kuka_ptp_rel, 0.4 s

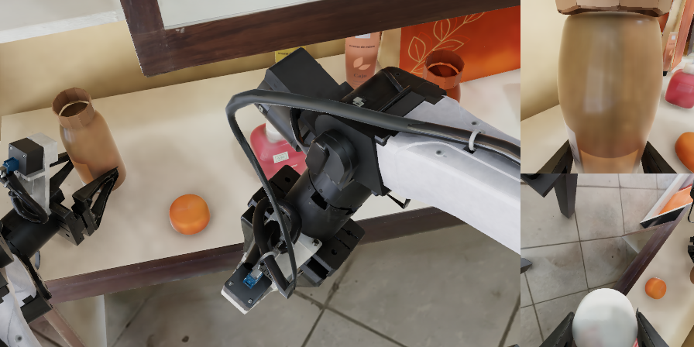R joints 27 74 57 -59 -23 -101, 198 -6 143, 4 46 -89, 75 58 33, 51. L joints 22 128 44 73 70 10, 430 182 65, 67 -74 -7, -74 -67 2, 58. Camera -114 33 759, 56 -7 -82, -22 -97 -7

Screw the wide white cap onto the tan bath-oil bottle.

R: GRIP(10.7)
L: PTP_REL {A1 0.24, A2 -0.65, A3 -1.85, A4 0.66, A5 1.46, A6 1.16}
L: GRIP(18.1)
